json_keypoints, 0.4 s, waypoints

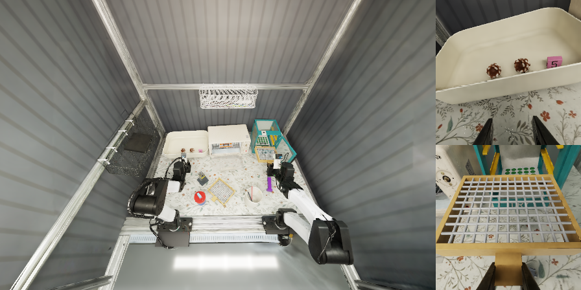R 319 -300 136, 87 5 -49, 2 -100 -8, 26. L 385 291 94, 92 7 -38, -1 -98 -19, 38. Camera -115 49 882, 63 0 -77, -1 -100 -1
{"right": {"points": [214.8, -306.3, 194.0, 319.0, -277.3, 137.3, 319.8, -322.8, 133.8]}, "left": {"points": [274.0, 282.7, 138.8, 384.8, 262.3, 88.3, 385.1, 318.8, 99.1]}}

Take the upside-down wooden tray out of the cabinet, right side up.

{"right": {"points": [187.8, -288.5, 238.5, 268.3, -227.9, 172.5, 271.5, -245.4, 163.4]}, "left": {"points": [222.4, 255.5, 190.5, 334.6, 214.6, 159.9, 345.5, 261.8, 188.5]}}
